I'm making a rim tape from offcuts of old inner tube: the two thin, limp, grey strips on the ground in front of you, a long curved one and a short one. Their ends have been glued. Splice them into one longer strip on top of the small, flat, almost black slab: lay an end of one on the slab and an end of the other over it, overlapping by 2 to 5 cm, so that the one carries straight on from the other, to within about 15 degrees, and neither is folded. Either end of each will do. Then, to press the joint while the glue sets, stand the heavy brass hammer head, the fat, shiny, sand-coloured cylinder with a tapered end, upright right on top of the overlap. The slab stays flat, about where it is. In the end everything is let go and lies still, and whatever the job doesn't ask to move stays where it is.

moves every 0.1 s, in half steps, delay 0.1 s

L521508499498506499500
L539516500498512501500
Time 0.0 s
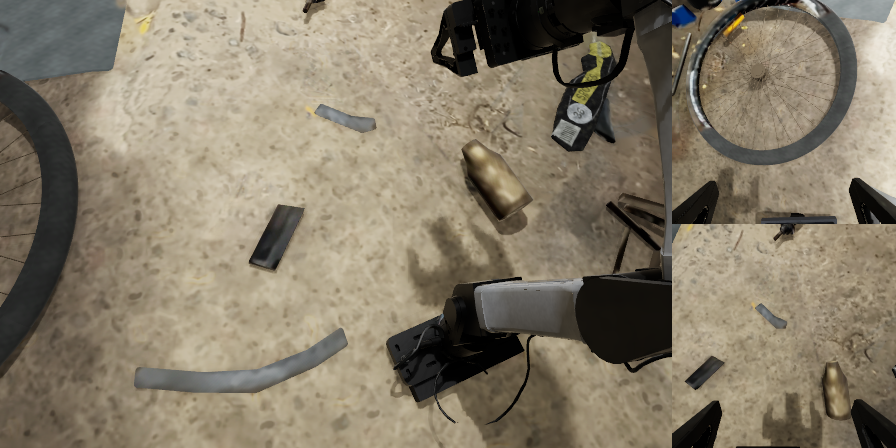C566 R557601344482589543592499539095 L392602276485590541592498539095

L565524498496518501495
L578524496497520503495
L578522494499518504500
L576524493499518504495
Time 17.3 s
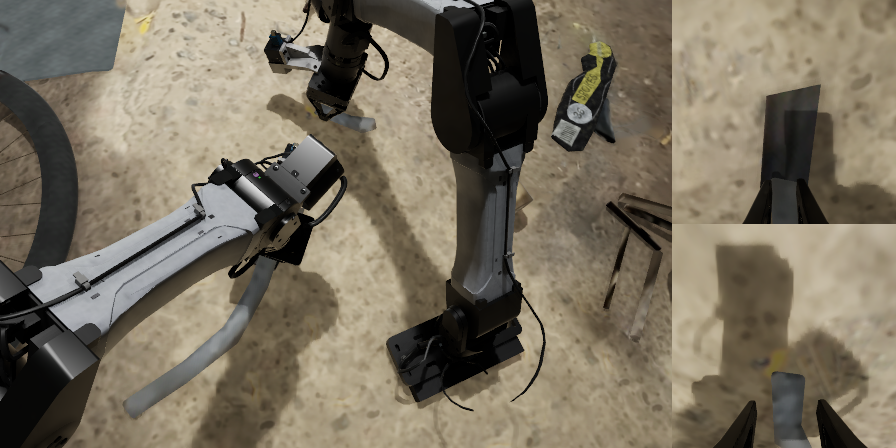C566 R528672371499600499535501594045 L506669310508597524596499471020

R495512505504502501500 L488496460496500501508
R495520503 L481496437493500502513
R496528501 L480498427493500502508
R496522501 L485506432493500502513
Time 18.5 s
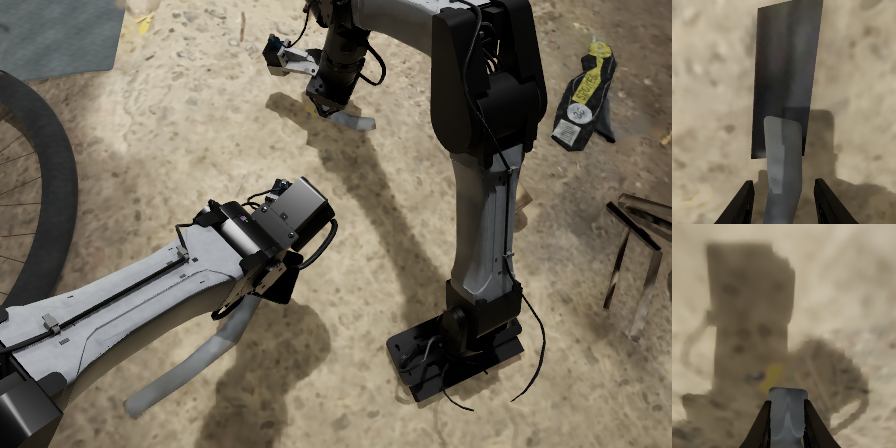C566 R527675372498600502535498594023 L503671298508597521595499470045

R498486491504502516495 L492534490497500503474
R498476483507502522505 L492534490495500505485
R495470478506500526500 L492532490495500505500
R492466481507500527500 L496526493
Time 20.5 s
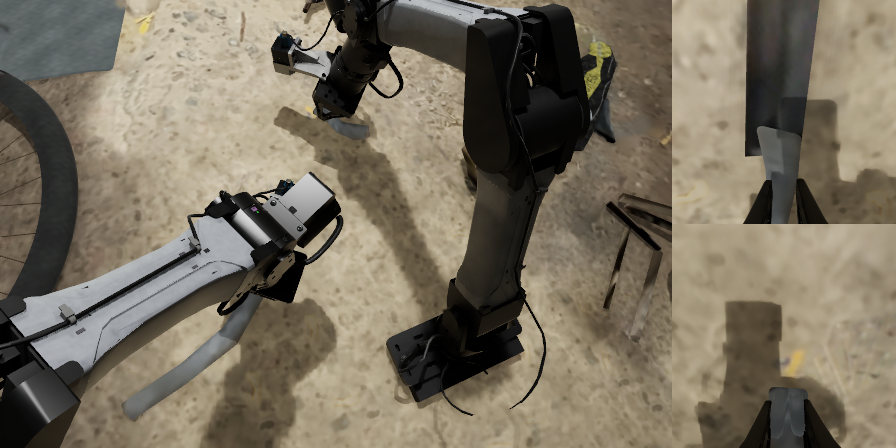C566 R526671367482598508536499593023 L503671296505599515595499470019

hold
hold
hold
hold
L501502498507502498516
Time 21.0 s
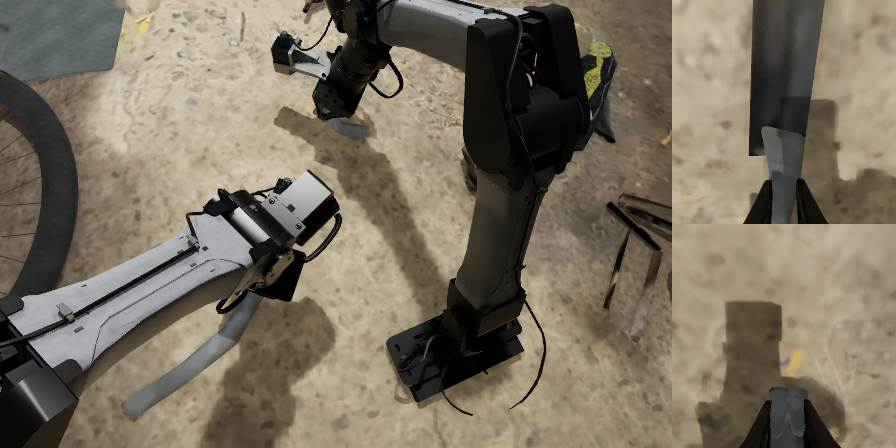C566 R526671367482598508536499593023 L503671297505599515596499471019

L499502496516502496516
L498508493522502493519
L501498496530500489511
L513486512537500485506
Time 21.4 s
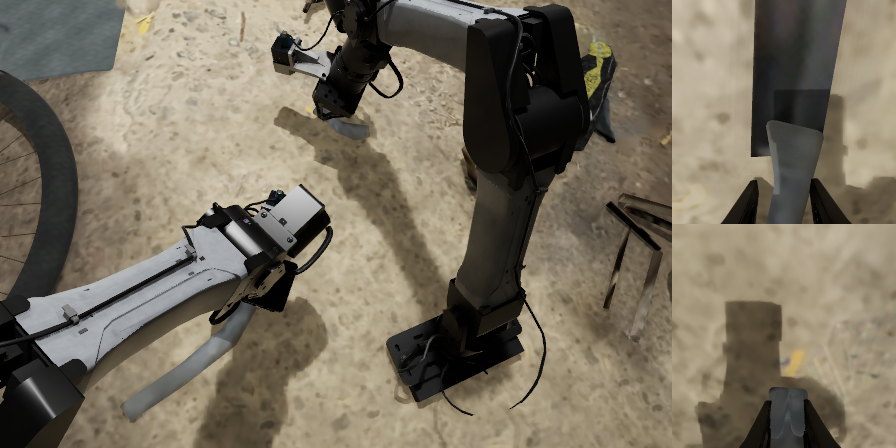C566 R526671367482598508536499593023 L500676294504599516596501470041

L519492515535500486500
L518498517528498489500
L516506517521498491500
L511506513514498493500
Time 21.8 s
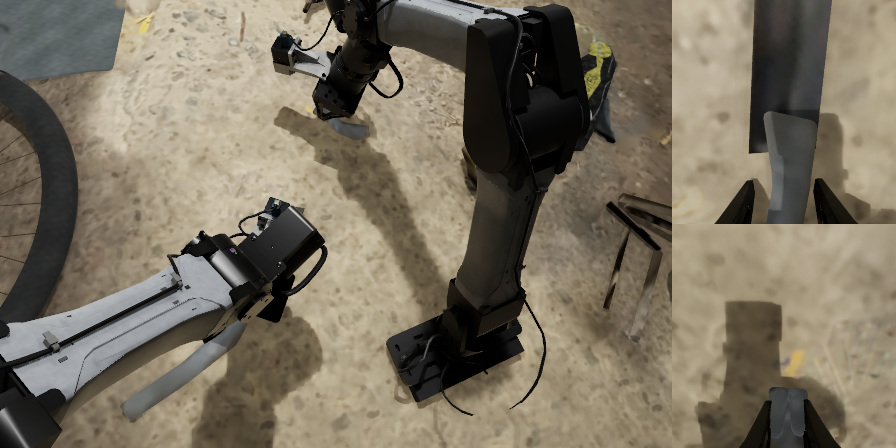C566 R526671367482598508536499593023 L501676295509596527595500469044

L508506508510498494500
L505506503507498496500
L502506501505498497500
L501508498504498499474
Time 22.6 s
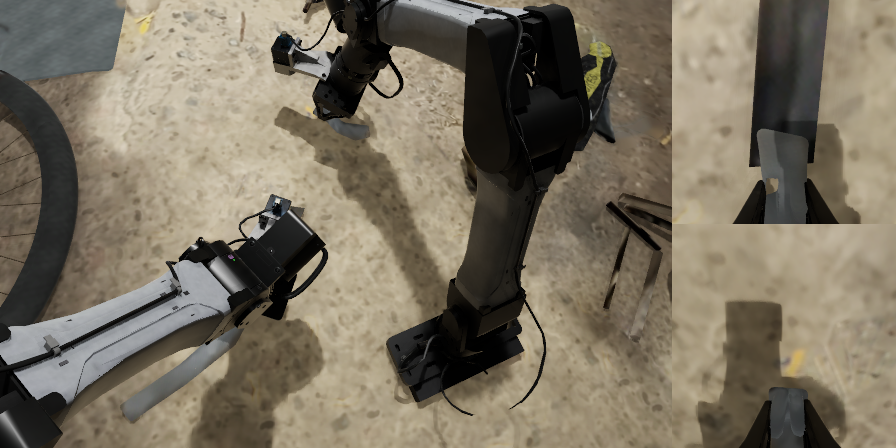C566 R526671367482598507536499593023 L502676297510594533595501470028

L503506495499500498491
L503506495
L503506495
L503498495496498499490
L501488496492498500490
L503478497487498503490
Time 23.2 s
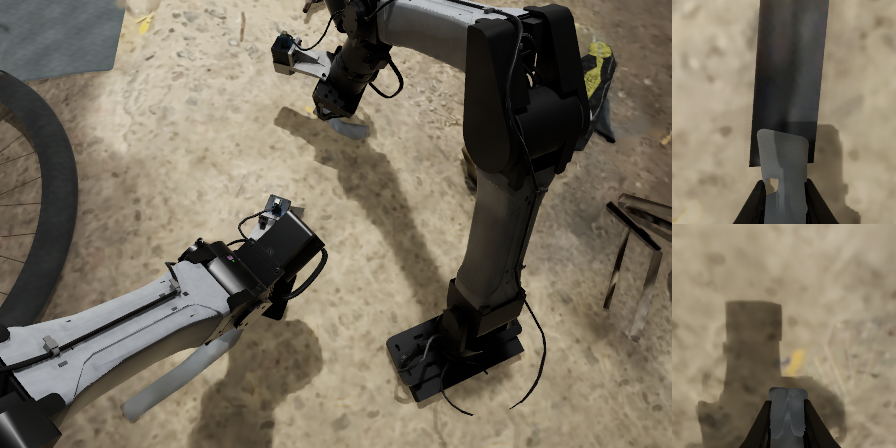C566 R526671367482598507536499593023 L502676297510594533595500470028

L504468499484500504490
L504472501489500503490
L497482497491500504490
L489494493493498504490
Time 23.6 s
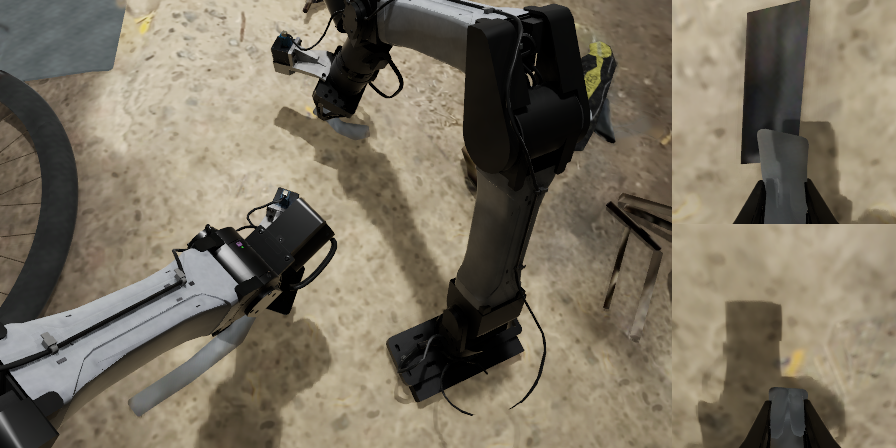C566 R526671367482598508536499593023 L504672297511595529595498469028

L492494498495498503490
L496492501
L495492503
L497492503
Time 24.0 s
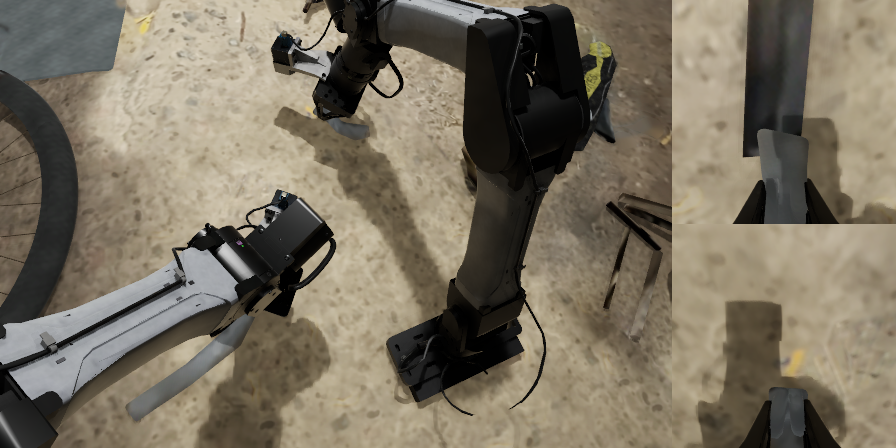C566 R526671367482598508536499593023 L503672296509596527595499469028

L499494504
L501496502
hold
hold
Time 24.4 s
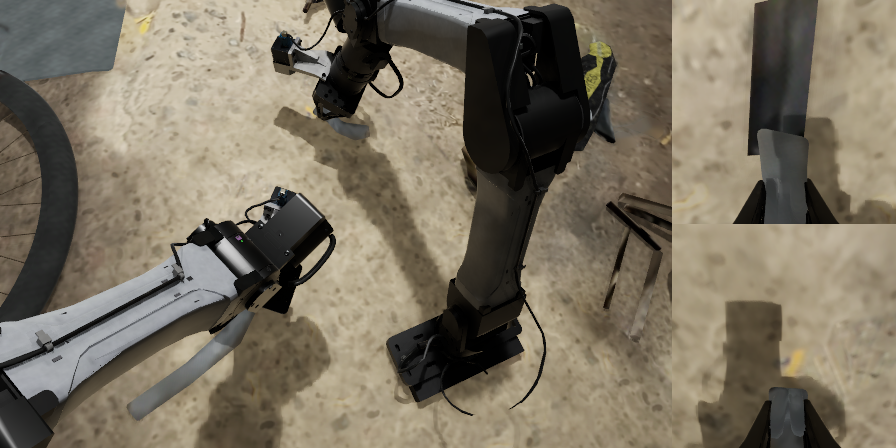C566 R526671367482598508536499593023 L503672296509596526595499470028

hold
L504500509491502502490
L505498520484504506490
L506498526477506508490
L499498520475508510490
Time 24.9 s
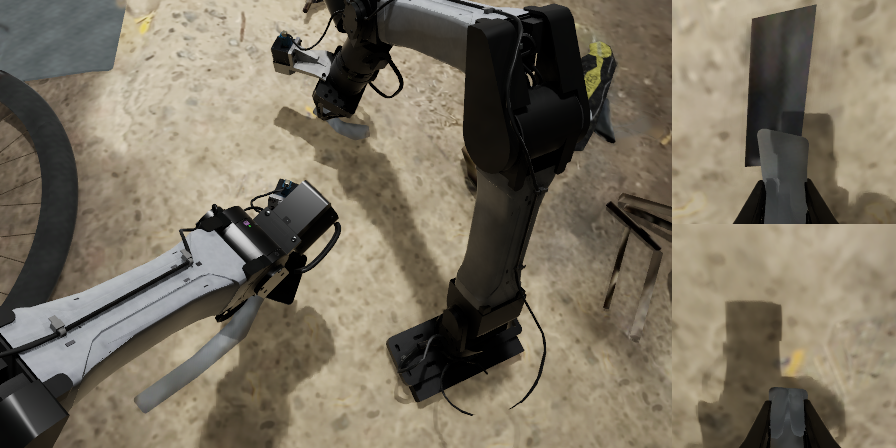C566 R526671367482598508536499593023 L505671300509597523596498471028

L492502508470510513490
L491504504467512514490
L490506499470512513490
L489508495472512513490
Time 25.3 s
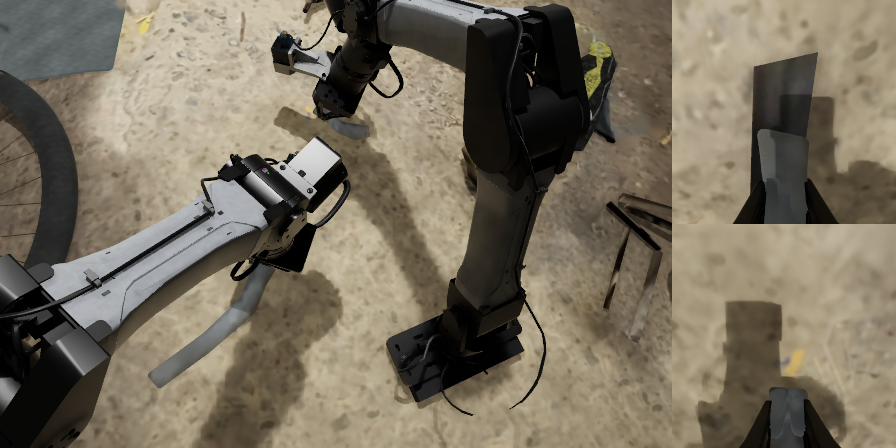C566 R526671367482598508536499593023 L507670306506599513595498470028

L486510484479510511490
L488510482483510508490
L489510480488508507490
L492510490493506504490
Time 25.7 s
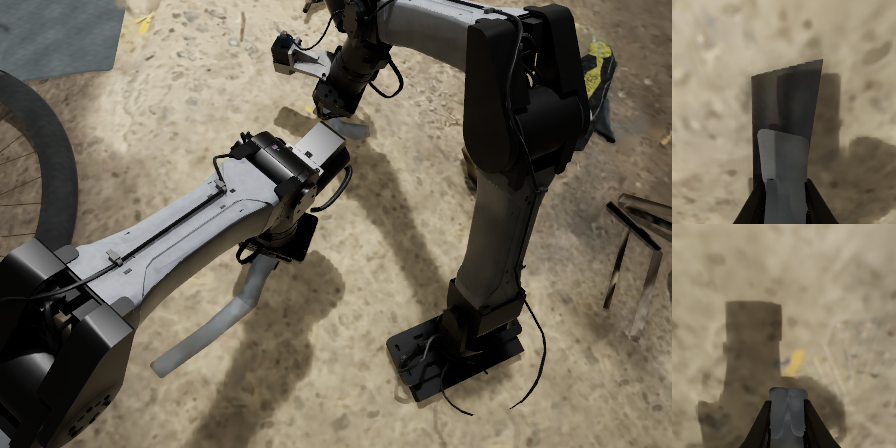C566 R526671367482598508536499593023 L506671307503600504595499468028

L494508492495506503490
L494508492495506503490
L494506492495506503490
L494506492495506503490
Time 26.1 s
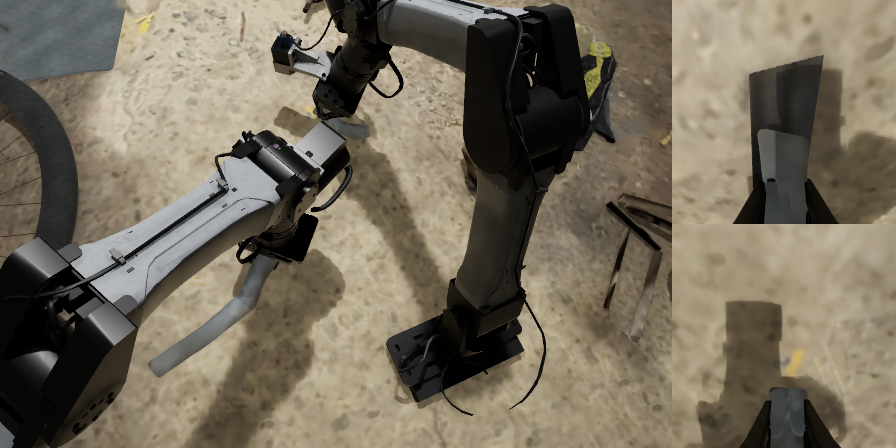C566 R526671367482598508536499593023 L506672307502600503595499467028

L494506492497504503518
L494506492497504503518
L493506494497504503513
L495506495
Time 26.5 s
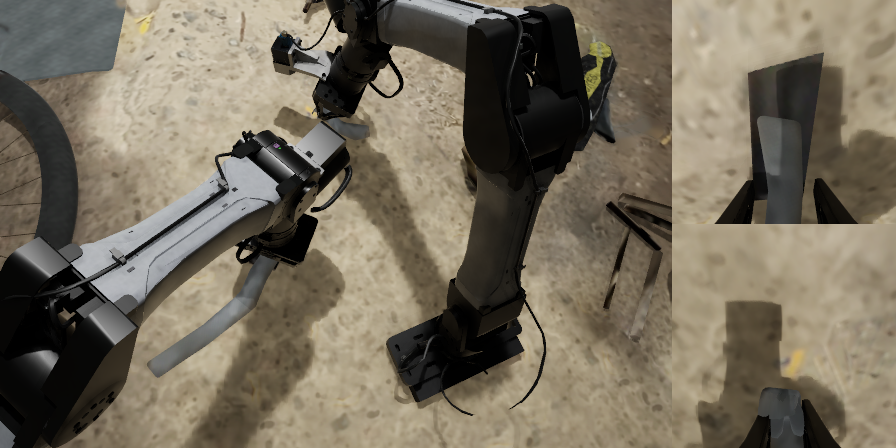C566 R526671367482598508536499593023 L506672306502600503594499466044

L495506495
L497502497
L498502499
hold
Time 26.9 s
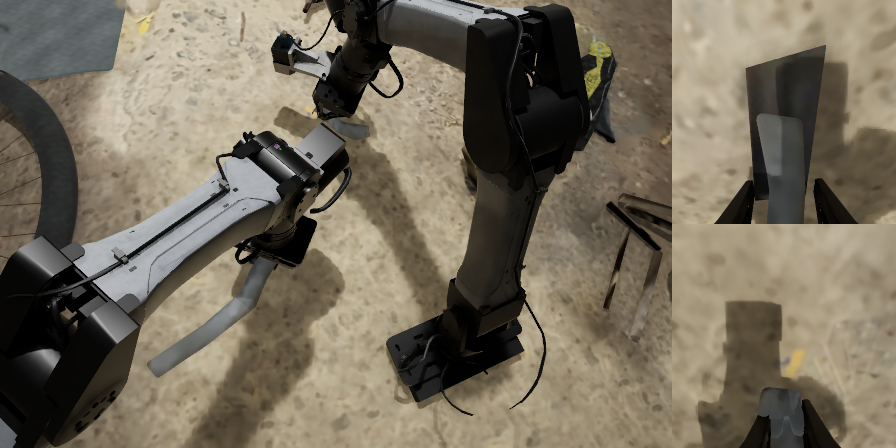C566 R526671367482598508536499593023 L505672306501600502594500465044

L498478499
L498454499
R497500489500484500500 L495434495503500497500
R492500475500468500500 L493422494509500496500
R491500464500454500500 L482426481523498492500
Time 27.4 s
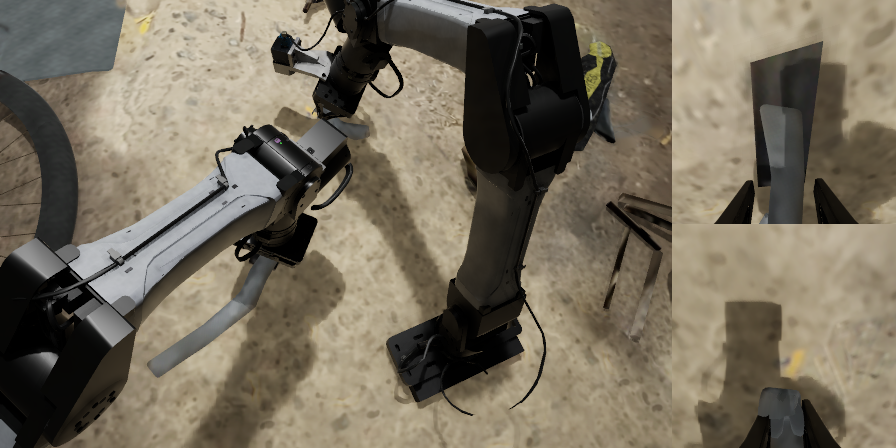C566 R526671367482598508534499594023 L505670305500600501594500465044

R489500454498448499500 L476424475537498485500
R486498443498442501500 L474428474551498478500
R486496436496440501500 L489432493563498471500
R486490436498440501500 L498440499568498470500
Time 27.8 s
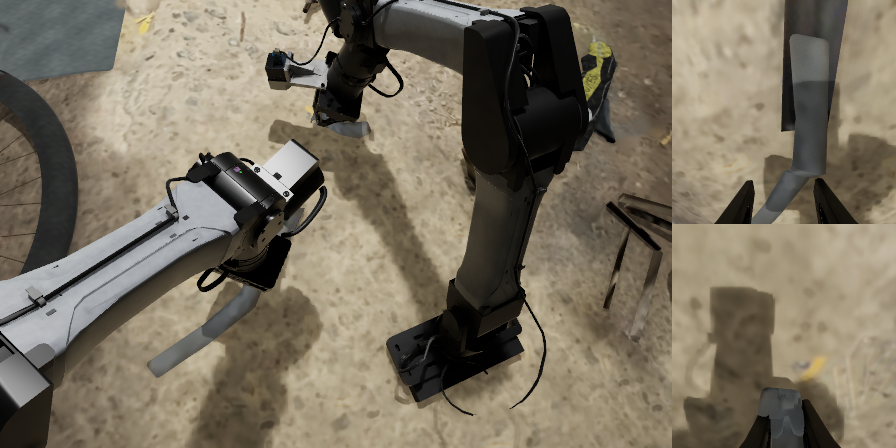C566 R525672364482598504512498599023 L496664296501600508594502465044

R487488439497440503500 L502444507568496468500
R488488437497440503500 L500442508568494468500
R488490437495440503500 L498436508571494467500
R488490435495440503500 L498432508571494467500
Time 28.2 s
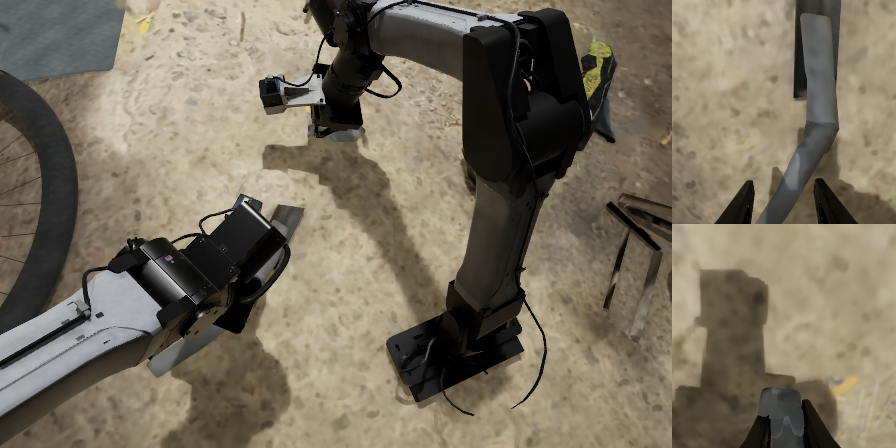C566 R523671358482598500485498599023 L490662289510595531593503463044

R488490435495438503500 L498430506571494465500
R491490433495440503500 L497428505569492464500
R493490434494440500500 L493428502569492464500
R493490432494440500500 L492424500569492464500
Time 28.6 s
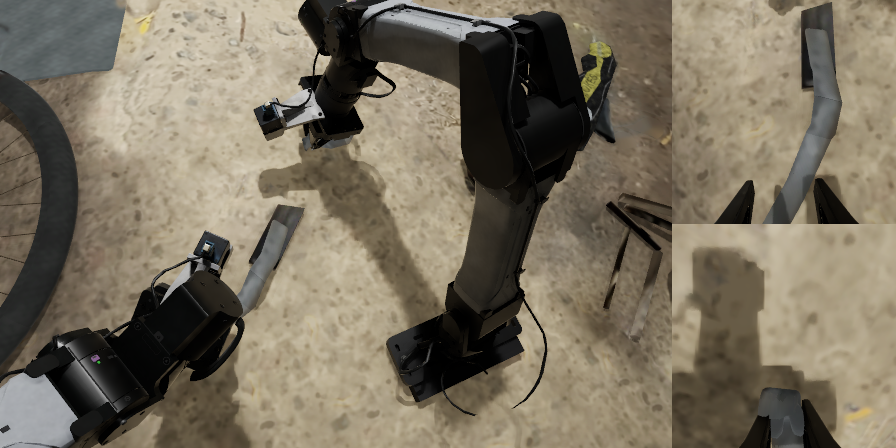C566 R520671353483598495459498591023 L484660283518582554593504463044

R493492432494440500500 L490422499567492464500
R495490431494440500500 L488422497567492464500
R497490431494440500500 L486420496565492465500
R499490434494440500500 L497426505551492470500
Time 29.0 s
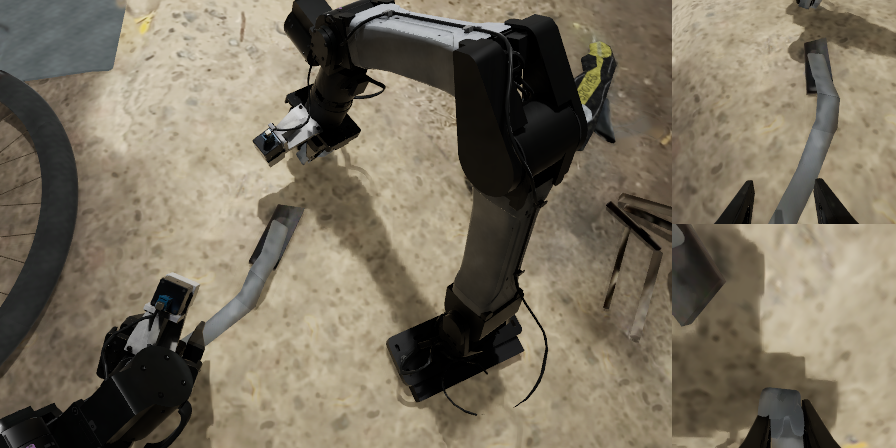C566 R518670346485598490435498576023 L479657277525564572593504464044

R499492434494440500500 L508430517538492475500
R499494432492442498500 L515438522526494480500
R501494432492442498500 L512450518519496482500
R502492430492450498500 L511460513516496486500
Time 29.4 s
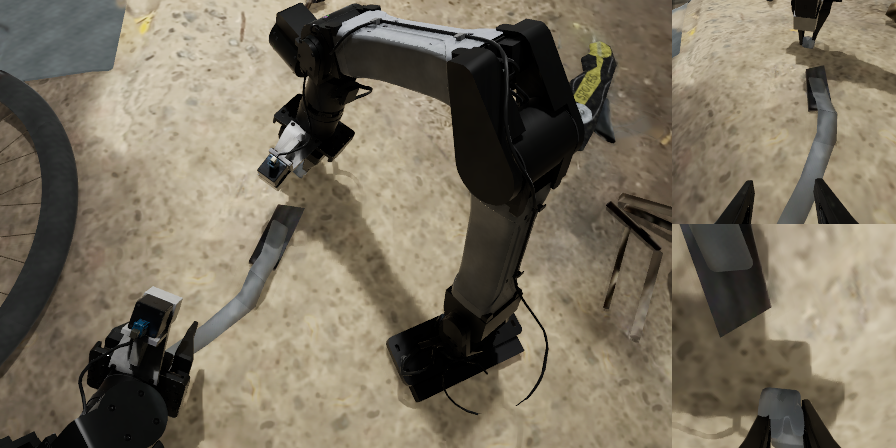C566 R515670340488598486417497555023 L478653277528553580594503466044

R502492428493460496500 L510462511514498487500
R502492422495474497500 L508468508511498488500
R499492423495484497500 L507476504508498492500
R501494432495492497500 L506486502505500495500
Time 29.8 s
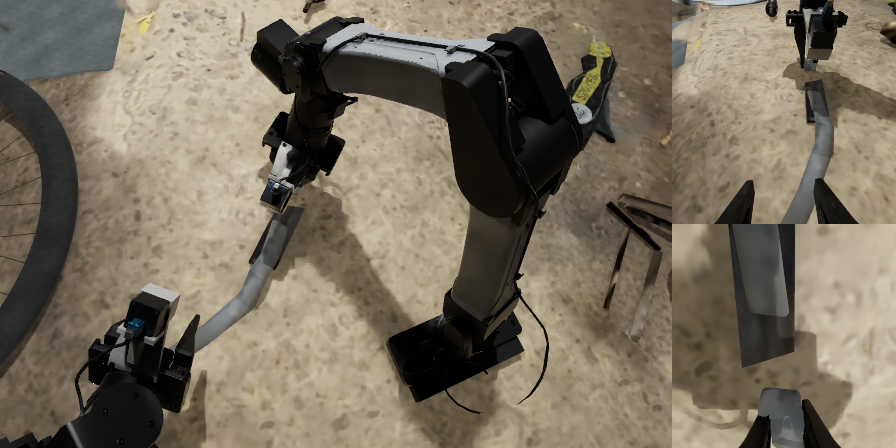C566 R513670332490598483408498539023 L479649279529547583594501467044

R501494451 L502496501
R502496459
R502496461
R502496461
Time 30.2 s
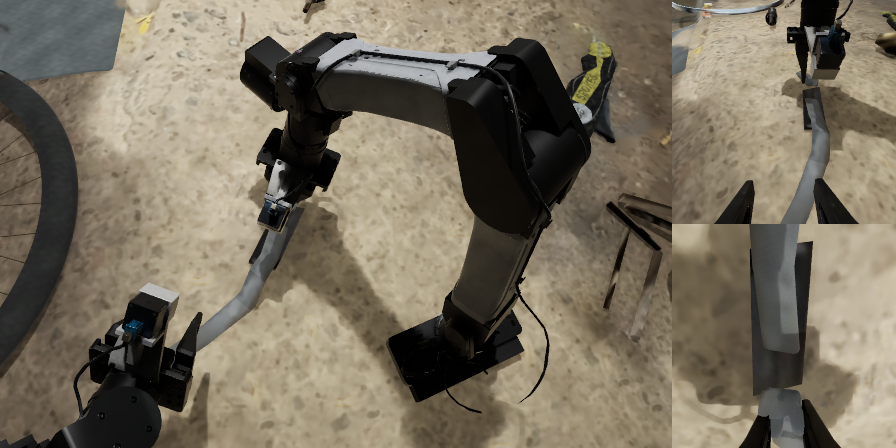C566 R511669326492598483407498536023 L480647279530545584594500467044

R501496463
R503496466
R503496466
R503498466
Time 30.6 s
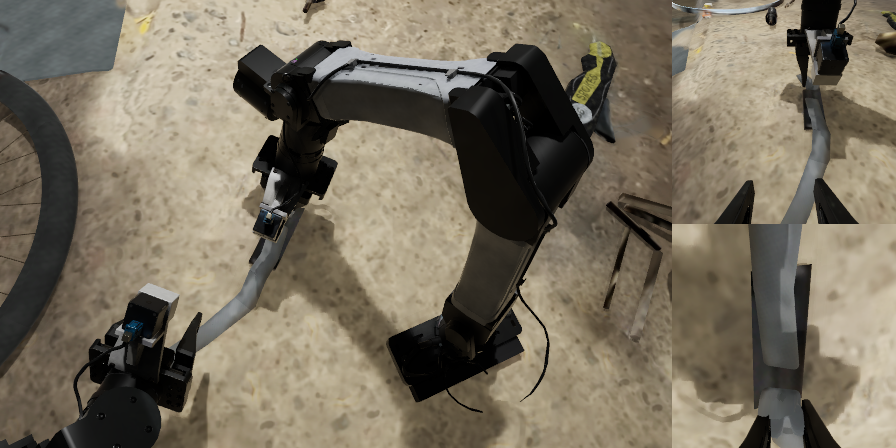C566 R510669323492598483407498536023 L480647279530545584594500467044

R506496470
R509496475
R509496480
R509496480
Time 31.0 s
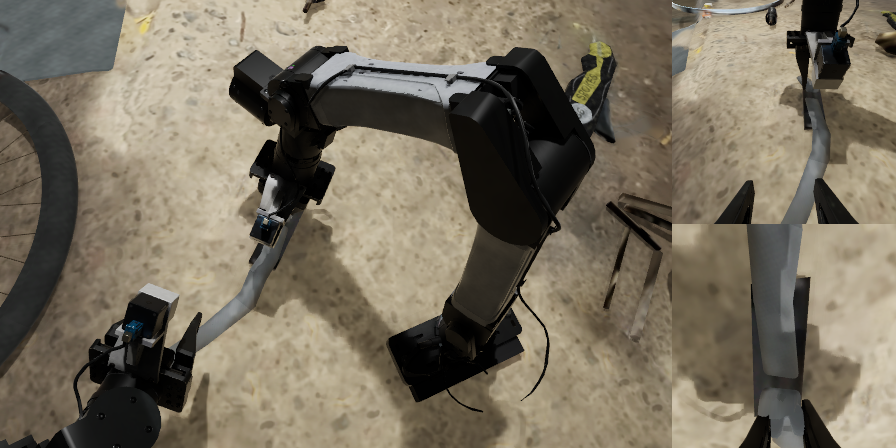C566 R509669322492598483407498536023 L480647279530545584594500467044

R509498480
R509498480
R507498483
R503498488
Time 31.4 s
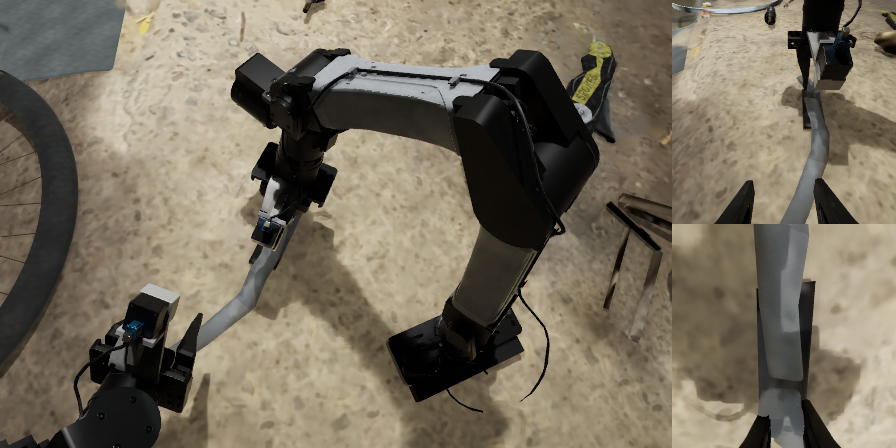C566 R510669320492598483407499536023 L480648279530545584594500466044

R504498493
R504500493
R503500495
R503500497
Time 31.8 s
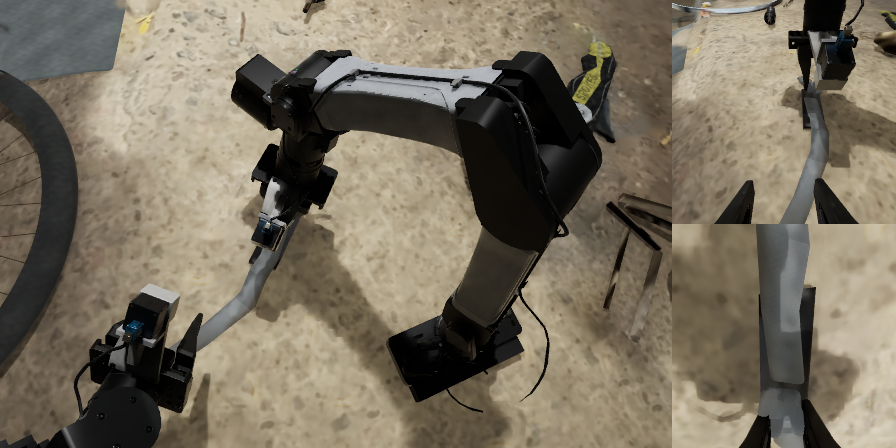C566 R510669320492598482407499537023 L480648279530545584594500466044

hold
hold
hold
hold
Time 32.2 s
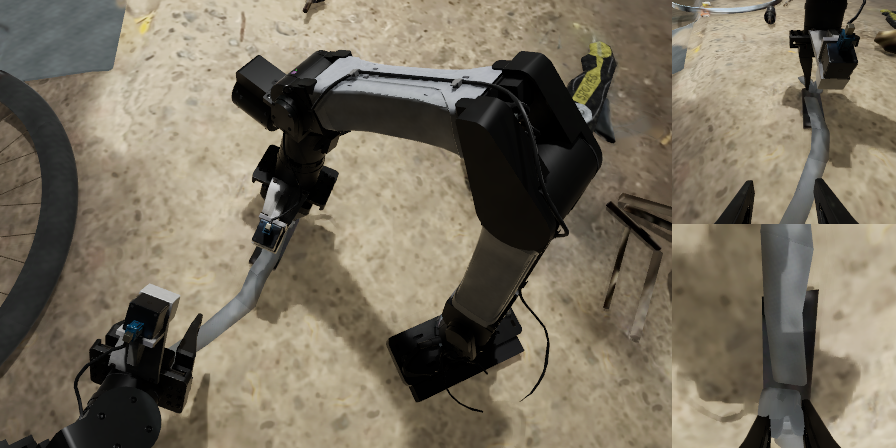C566 R510669319492598481407499537023 L480648279530545584594500466044

hold
R496502493507500498500
R491502485512498495500
R487504478516498494500
R485506486522498493500
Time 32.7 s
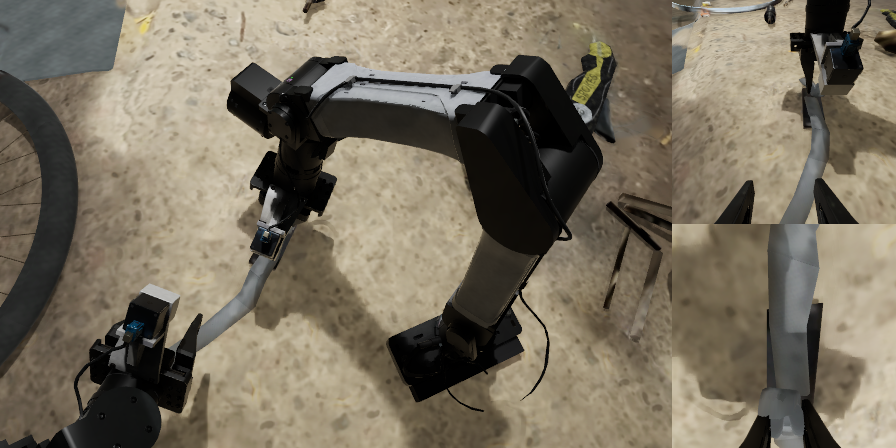C566 R510669316494598482406501535023 L480648279530545584594500466044

R486508496522500495500
R490510506519502497500
R493510513517504498500
R494510515513504499500
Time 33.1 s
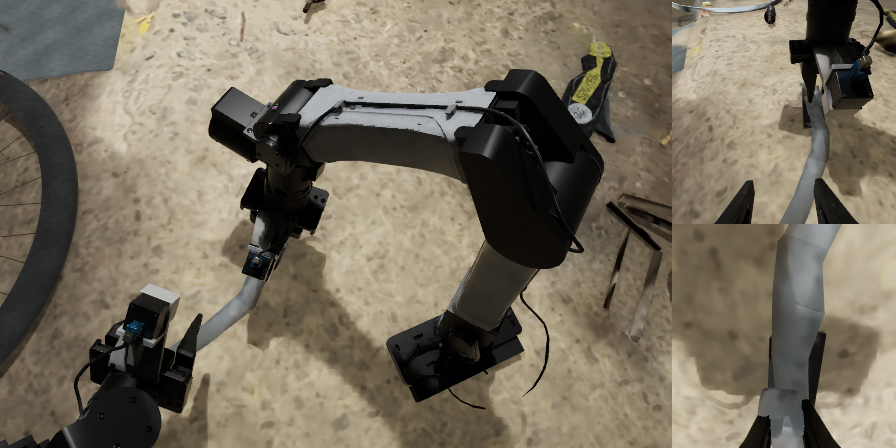C566 R508669312497599487406502533023 L480648279530545584594500466044

R494506515512502501500
R494504515510502503500
R494504515510502503500
R494502515508502502500
